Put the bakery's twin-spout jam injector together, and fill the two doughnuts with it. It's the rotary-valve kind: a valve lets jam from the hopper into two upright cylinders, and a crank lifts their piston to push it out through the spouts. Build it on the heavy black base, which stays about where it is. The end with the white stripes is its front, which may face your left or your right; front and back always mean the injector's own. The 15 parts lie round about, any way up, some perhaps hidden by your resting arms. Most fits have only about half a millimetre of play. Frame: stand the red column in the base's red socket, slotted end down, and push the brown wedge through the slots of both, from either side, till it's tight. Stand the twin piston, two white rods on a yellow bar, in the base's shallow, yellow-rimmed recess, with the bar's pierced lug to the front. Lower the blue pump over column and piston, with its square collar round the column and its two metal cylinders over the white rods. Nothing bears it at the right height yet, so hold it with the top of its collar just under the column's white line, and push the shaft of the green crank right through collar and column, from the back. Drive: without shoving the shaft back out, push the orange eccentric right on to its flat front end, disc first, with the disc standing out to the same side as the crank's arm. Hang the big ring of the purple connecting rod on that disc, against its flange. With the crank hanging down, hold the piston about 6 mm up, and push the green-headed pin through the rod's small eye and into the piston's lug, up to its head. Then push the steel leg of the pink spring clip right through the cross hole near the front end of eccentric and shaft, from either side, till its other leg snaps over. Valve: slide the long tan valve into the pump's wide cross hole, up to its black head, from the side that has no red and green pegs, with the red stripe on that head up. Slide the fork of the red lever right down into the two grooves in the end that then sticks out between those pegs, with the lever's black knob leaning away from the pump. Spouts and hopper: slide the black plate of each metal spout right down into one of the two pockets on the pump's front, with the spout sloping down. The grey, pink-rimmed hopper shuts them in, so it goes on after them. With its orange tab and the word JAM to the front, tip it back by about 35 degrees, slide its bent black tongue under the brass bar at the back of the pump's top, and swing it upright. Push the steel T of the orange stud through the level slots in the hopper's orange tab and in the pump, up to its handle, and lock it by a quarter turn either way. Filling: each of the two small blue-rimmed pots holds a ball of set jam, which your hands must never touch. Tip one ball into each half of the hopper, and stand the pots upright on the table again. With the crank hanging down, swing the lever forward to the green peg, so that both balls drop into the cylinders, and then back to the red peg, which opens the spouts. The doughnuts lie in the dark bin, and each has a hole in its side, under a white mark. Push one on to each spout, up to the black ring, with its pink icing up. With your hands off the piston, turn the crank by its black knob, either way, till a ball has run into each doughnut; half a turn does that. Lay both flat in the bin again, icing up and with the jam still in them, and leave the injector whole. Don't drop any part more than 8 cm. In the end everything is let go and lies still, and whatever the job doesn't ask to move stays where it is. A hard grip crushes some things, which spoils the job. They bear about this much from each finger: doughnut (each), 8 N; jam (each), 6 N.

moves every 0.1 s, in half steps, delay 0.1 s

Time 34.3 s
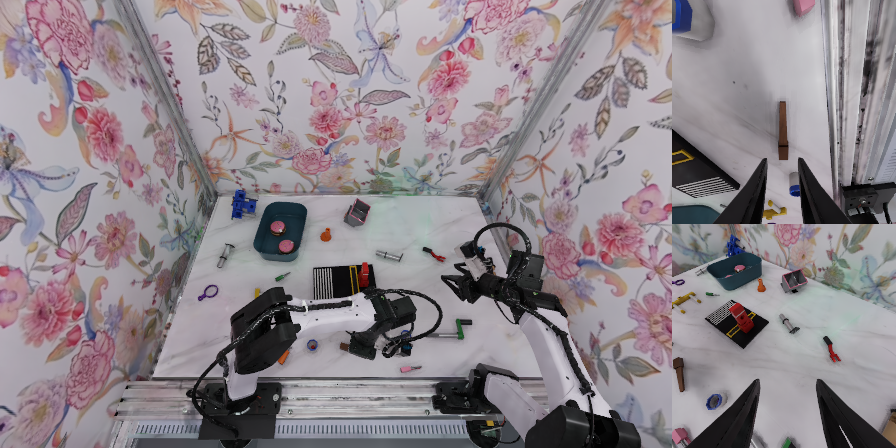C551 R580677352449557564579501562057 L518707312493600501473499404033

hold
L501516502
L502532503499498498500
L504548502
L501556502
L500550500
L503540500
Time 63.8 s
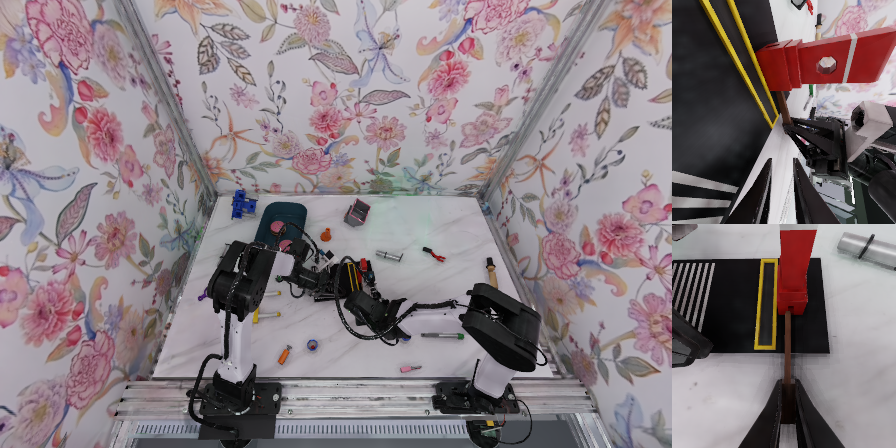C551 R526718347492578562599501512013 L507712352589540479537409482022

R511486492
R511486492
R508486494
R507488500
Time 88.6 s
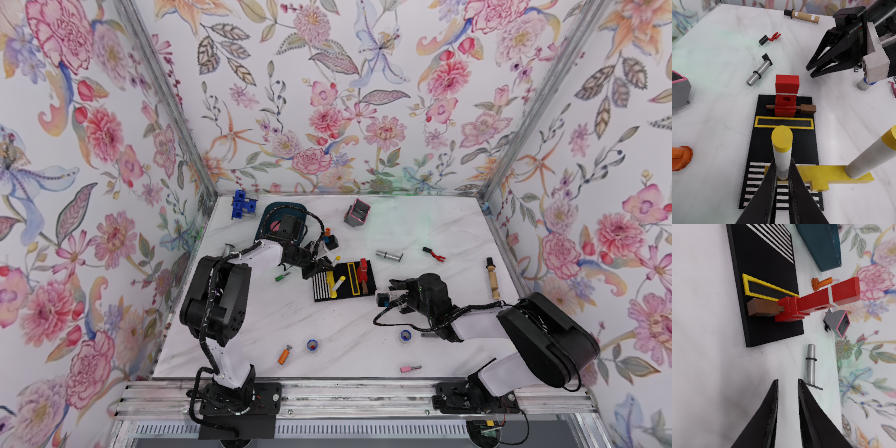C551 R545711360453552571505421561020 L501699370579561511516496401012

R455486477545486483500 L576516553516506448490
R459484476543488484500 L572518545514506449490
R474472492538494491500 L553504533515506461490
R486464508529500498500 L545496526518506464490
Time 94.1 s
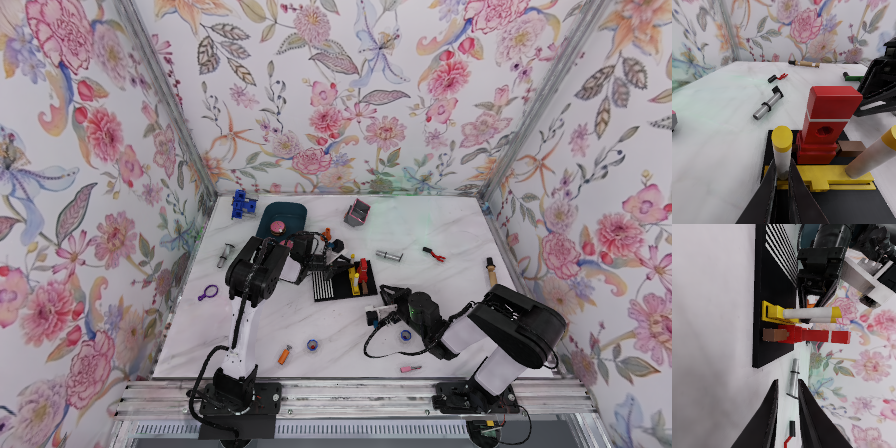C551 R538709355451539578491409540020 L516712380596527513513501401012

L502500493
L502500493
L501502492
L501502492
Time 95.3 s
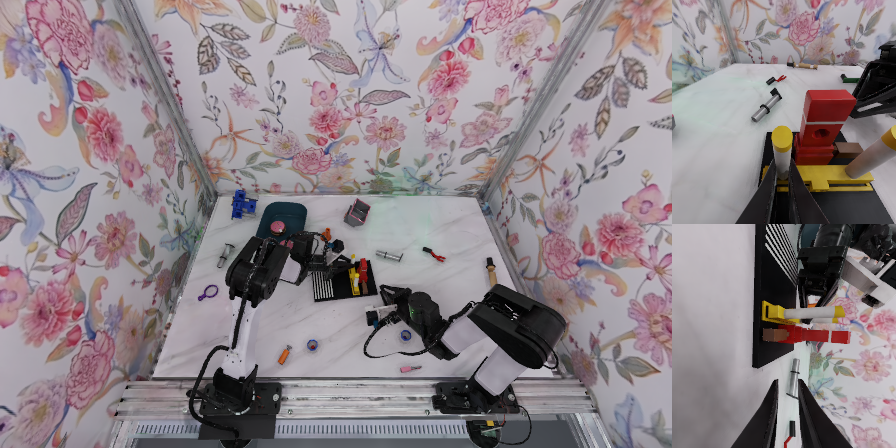C551 R538709355451539578491409540020 L517712379596526512512500401012

hold
L500504500
L500506500
L500510500
L500510500
L501506502
L500506503
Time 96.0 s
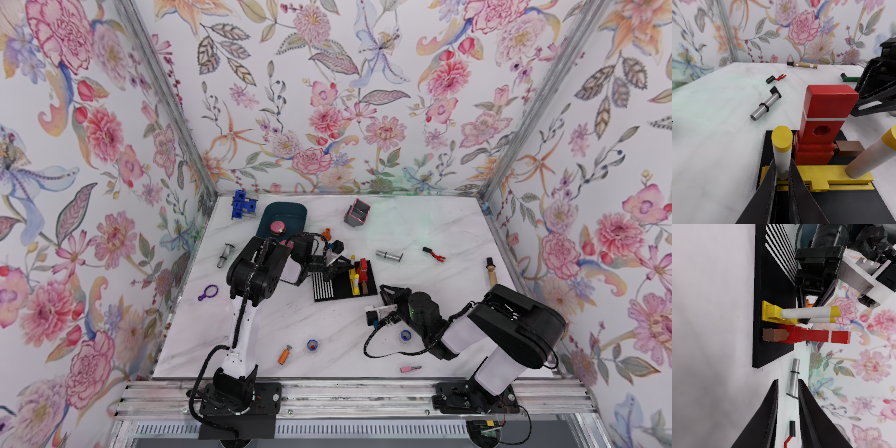C551 R538709355451539578491409540020 L517712379596526511512500401012

L498506501
L498506501
L498506501
L498506501
L498506501
L498506501
L498506501
L498506501
L498506501
L498506501
L498506501
L498500501
L497496502498498504490
L497496502
L497496502
L498496501
L498494501
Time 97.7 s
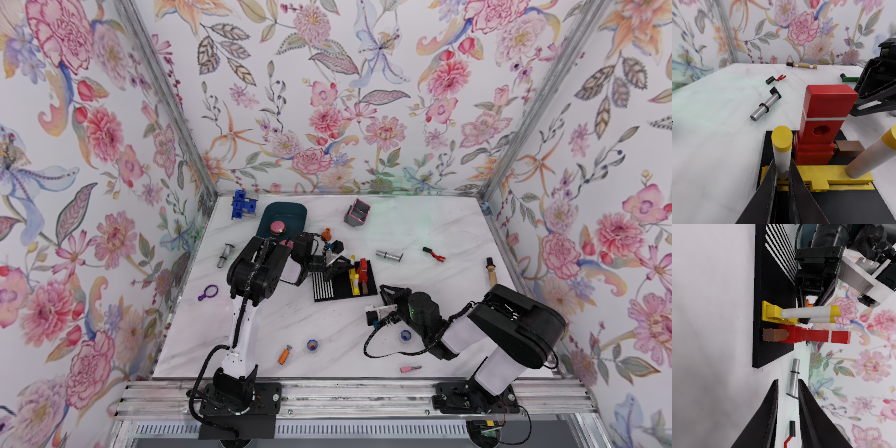C551 R538709355451539578491409540020 L517712379596525511511500401012

L498494501
L498494501
L500492500
L500492500
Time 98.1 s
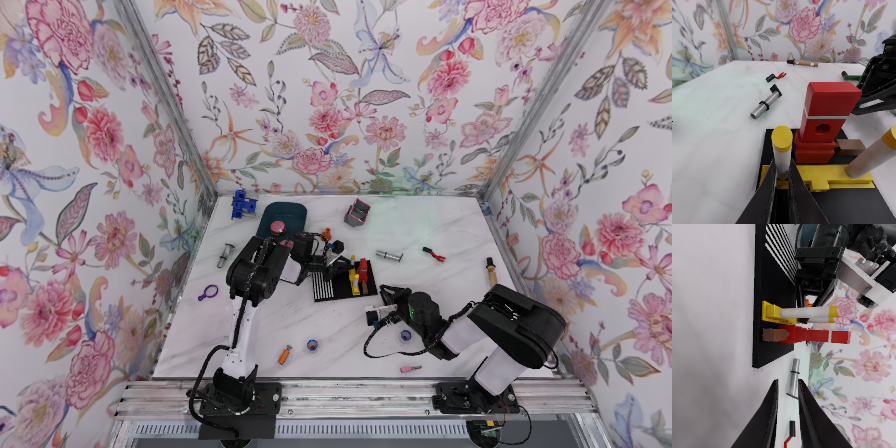C551 R538709355451539578491409540020 L517713379595527512512500401012

L500492500
L500492500
L500492500
L500492500
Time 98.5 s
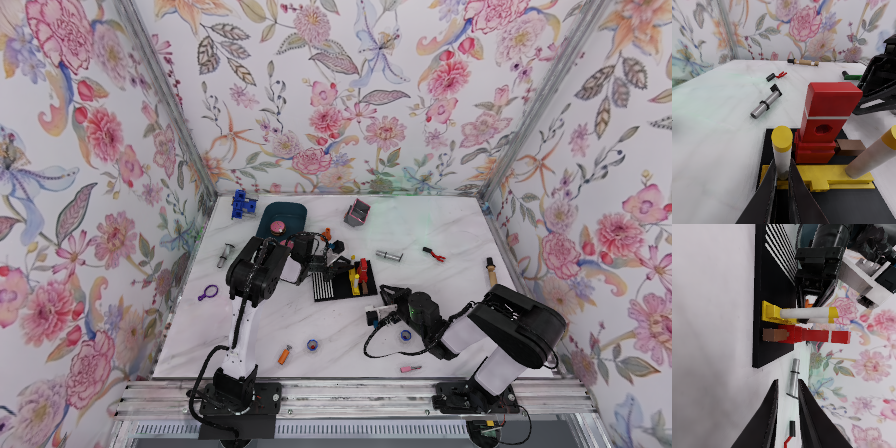C551 R538709355451539578491409540020 L517713379595528512512499401012

L500492500
L498496501499500498527
L498500501500500500527
L492498499500500500522
L486492501
L476486501
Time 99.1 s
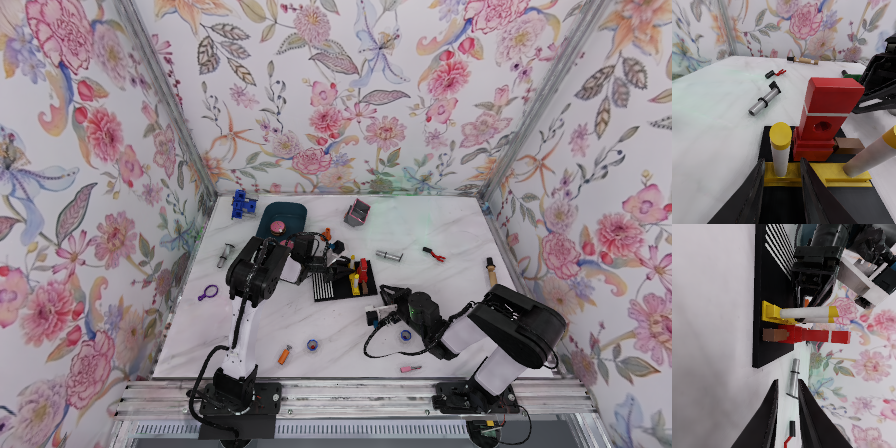C551 R538709355451539578491409540020 L516714379595529511513496401038

L467482500506500498500
L474482499508502497500
L480480497509504496500
L486480495511506494500
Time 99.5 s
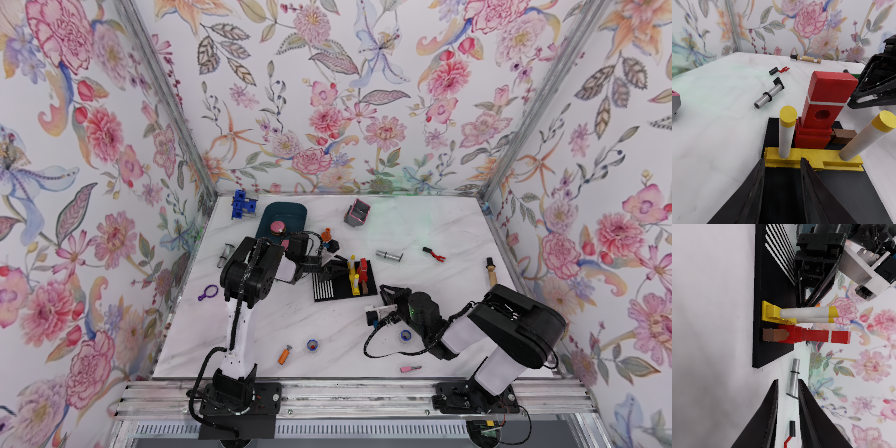C551 R538709355451539578491409540020 L511713379594530513515495401038

L485482494509506496500
L482480496509506496500
L482478496511506494500
L482480496511506494500
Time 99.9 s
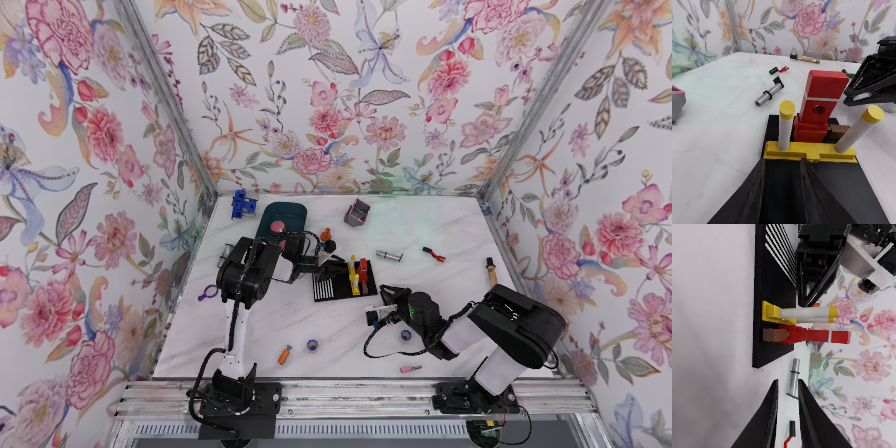C551 R538709355451539578491409540020 L509712379594530513515495401038

L486482495509506496500
L493484498509506496500
L498484497509506496500
L500484497512506496500
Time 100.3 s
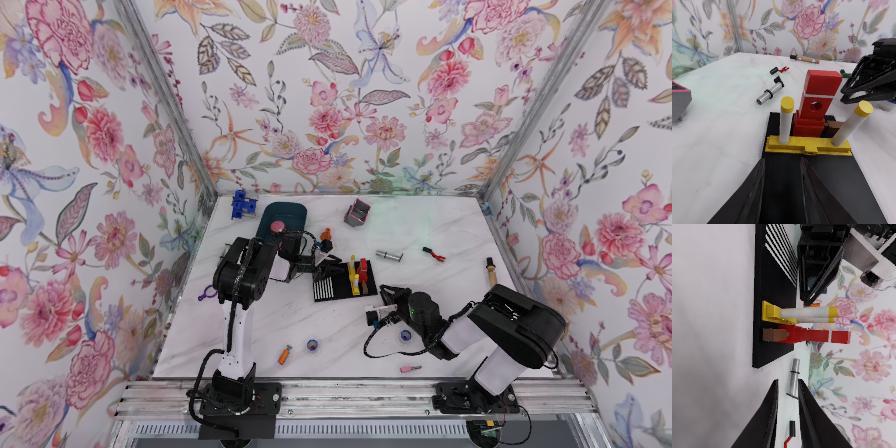C551 R538709355451539578491409540020 L507712378594531513515494401038

L502484499512506496500
L502484499511506494500
L501486502509504496500
L500490503508502497500
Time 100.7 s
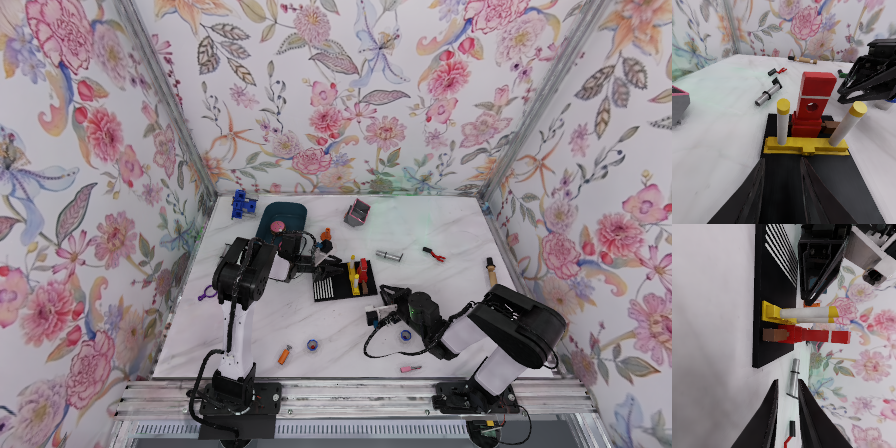C551 R538709355451539578491409540020 L507711378595529511513496401038

L500492503506502498500
L500494503
L501496502
L502498503
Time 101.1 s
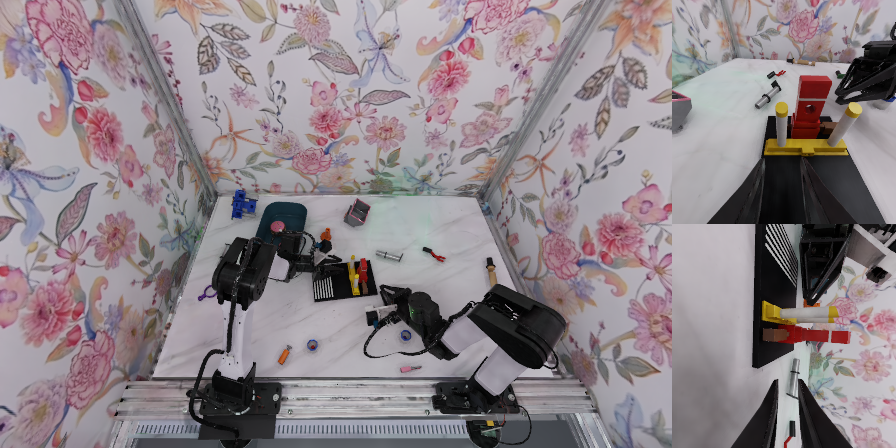C551 R538709355451539578491409540020 L507710378595528511512498401038

hold
hold
hold
L486474505498490511508
L472450509499478521508
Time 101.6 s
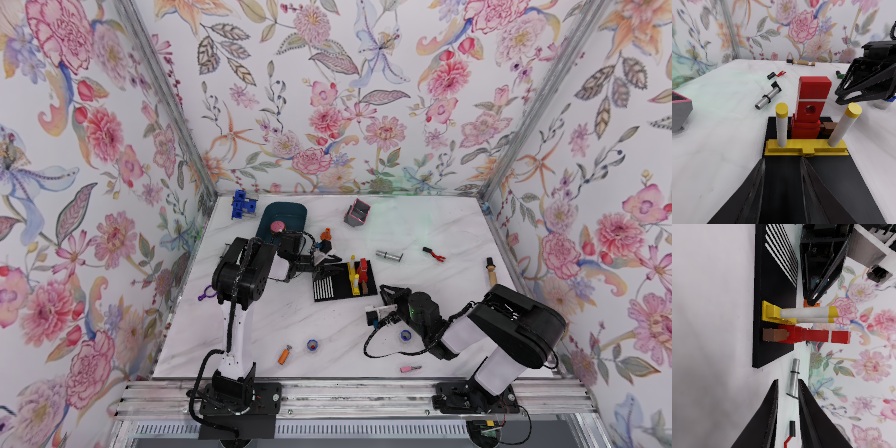C551 R538709355451539578491409540020 L507710378595528511512498401041

L453430508496470531505
L441434505492464539500
L430462501481460545500
L426484501474456545500
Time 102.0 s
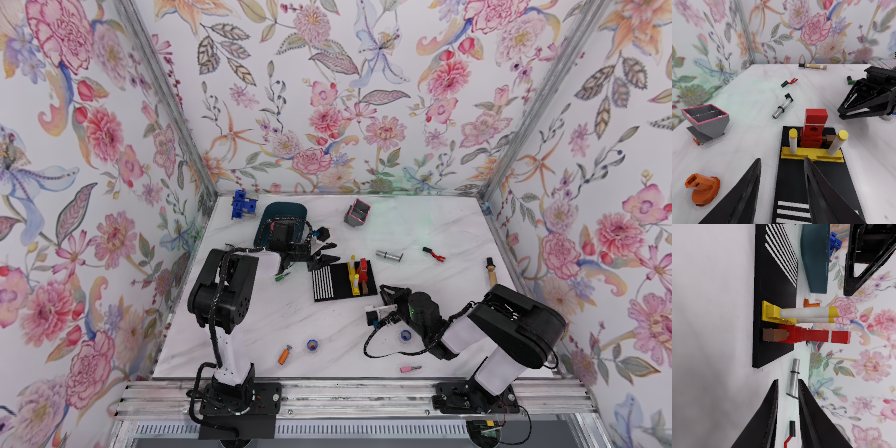C551 R538709355451539578491409540020 L501691380589538526526507404046

L419490516473454543500
L415486530476450541500
L415490547479452536500
L417496556482452529500
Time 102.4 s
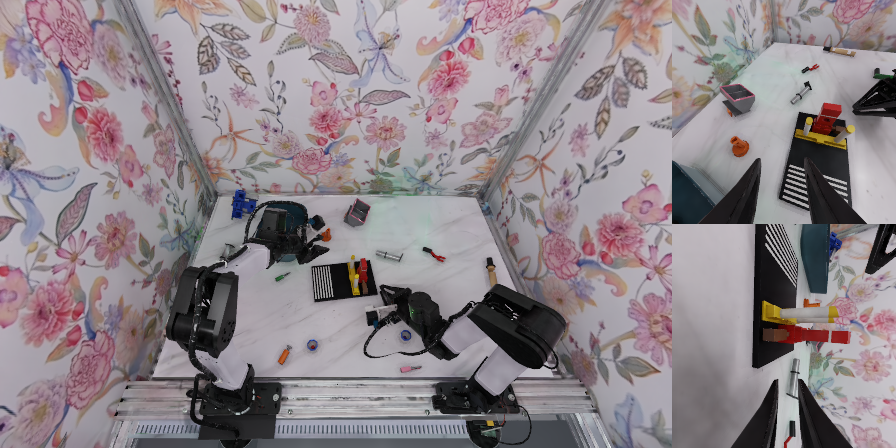C551 R538709355451539578491409540020 L490684384574553541544508411046

L430506551483458523500
L431514555483458518500
L431520561485458514500
L429524569488458511500
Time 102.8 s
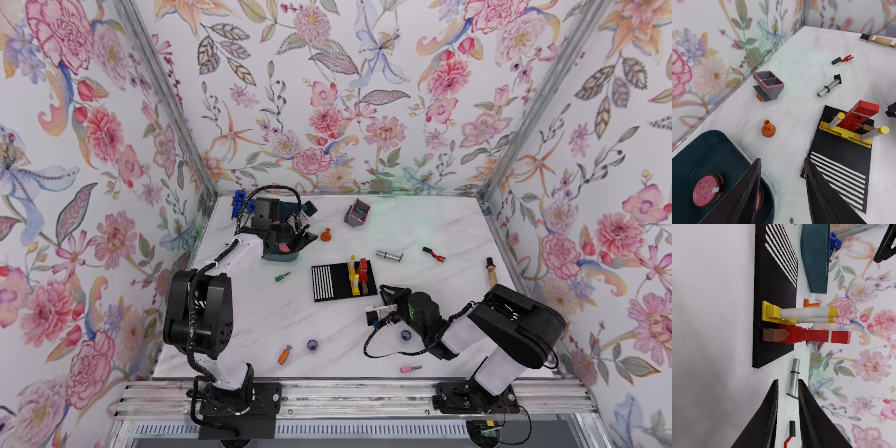C551 R538709355451539578491409540020 L481680392561559553558512420046

L426532574490458510500
L426536574490460510500
L423534577493460508500
L444528558495468506500
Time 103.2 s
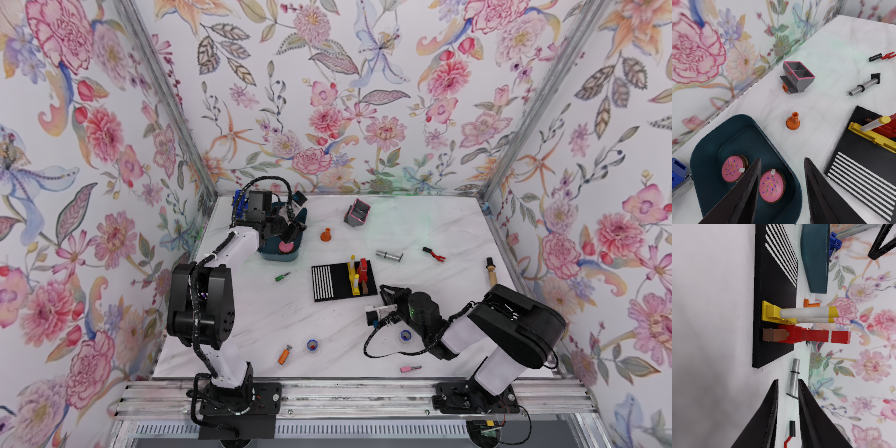C551 R538709355451539578491409540020 L470681402549562561571513431046

L440528556498468504500
L436526561501466504500
L425526573502464506500
L438524560502470506500
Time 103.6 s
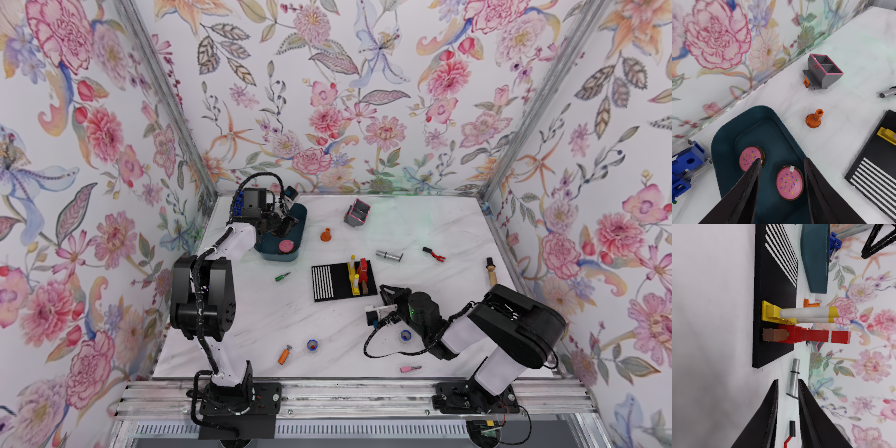C551 R538709355451539578491409540020 L462683408539563567579515441046

L434526555504470505500
L428526555504468505500
L417530563504464505500
L432528552502468503500
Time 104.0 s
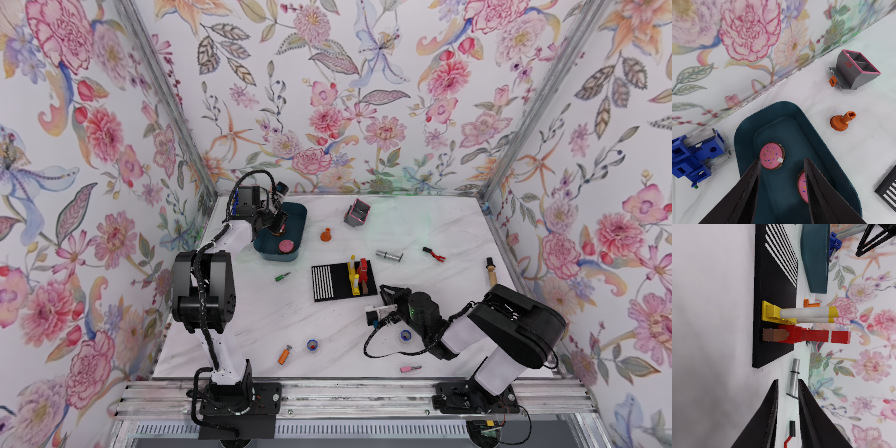C551 R538709355451539578491409540020 L453685414529562573585518451046

L429528549504468505500
L425528547505468504500
L412530552506464505500
L424530543504470505500
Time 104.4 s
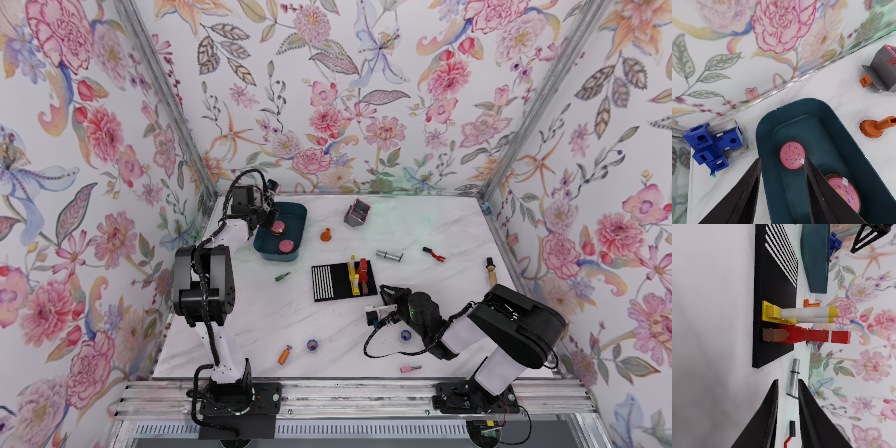C551 R538709355451539578491409540020 L443687420519560577590521462046

L424528538504468505500
L419526536506468505500
L406528542508464504500
L423528534505470504500
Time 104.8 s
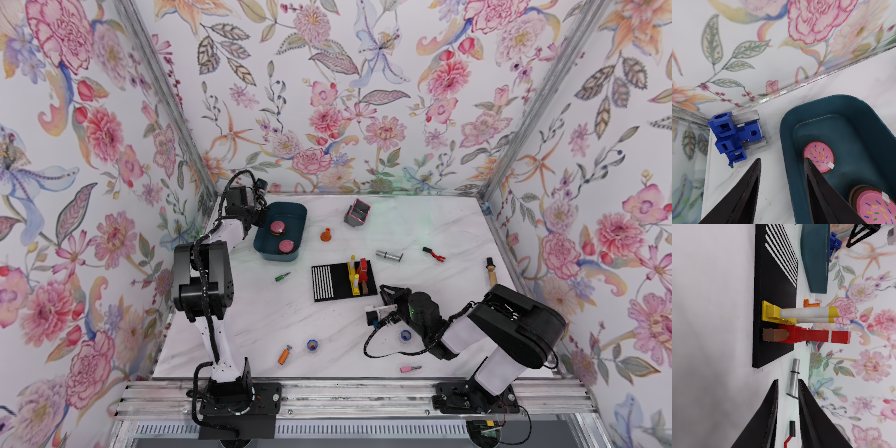C551 R538709355451539578491409540020 L433690423508559581594524474046

L421530528505470504500
L428526525505470504500
L428526525506470505500
L430530521504472505500
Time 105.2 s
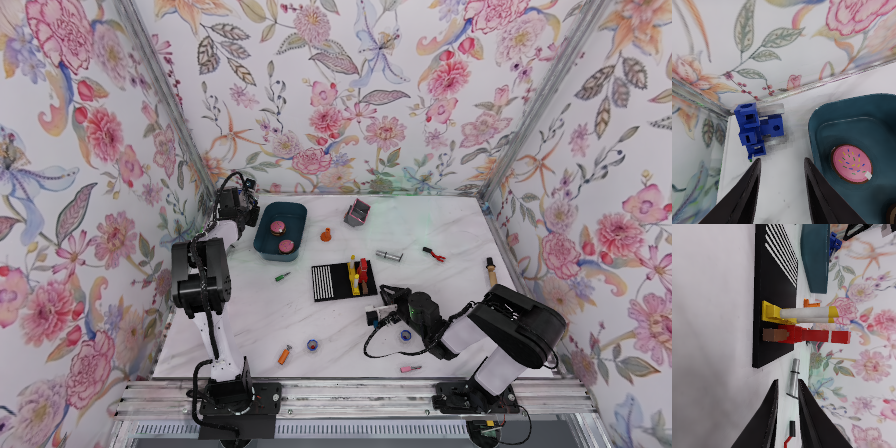C551 R538709355451539578491409540020 L423692425498557582596526485046

L436528519504474505500
L445524517502478503500
L455520517504482502500
L461520515504484502500
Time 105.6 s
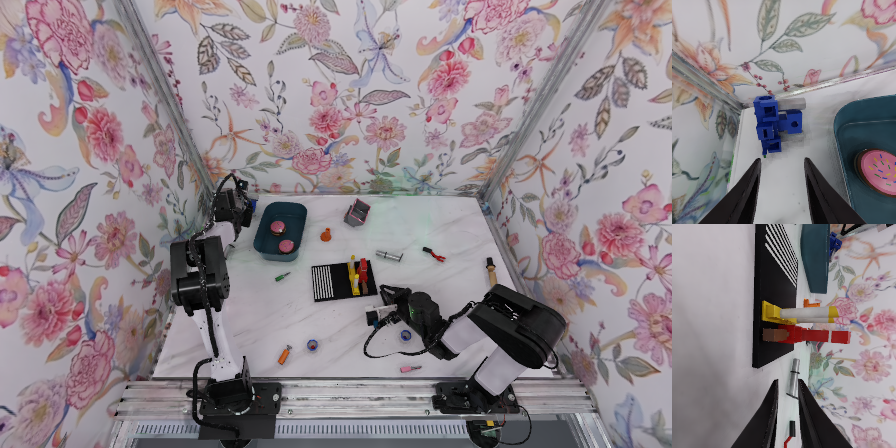C551 R538709355451539578491409540020 L417693426490556583596528493046

L463522514503484500500
L464526512501484502500
L466528511500484500500
L466528511500484500500
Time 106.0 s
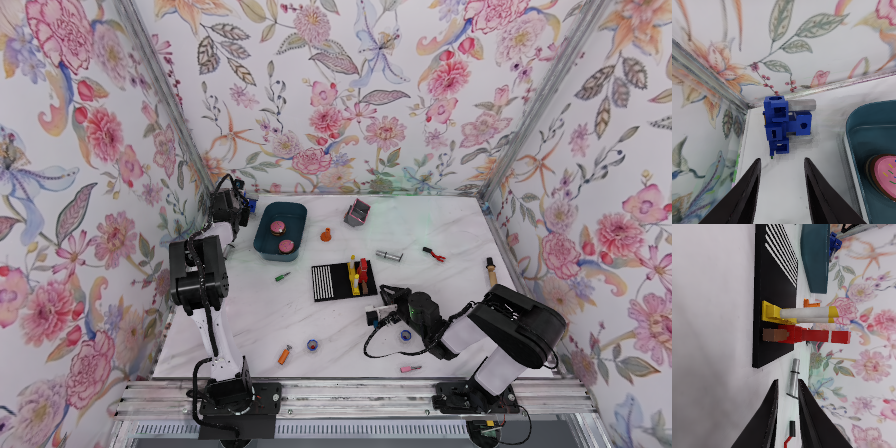C551 R538709355451539578491409540020 L414693426487554583596528496046

L470526510500486500500
L476522511500488500500
L480520510500490500500
L483520511500490500500
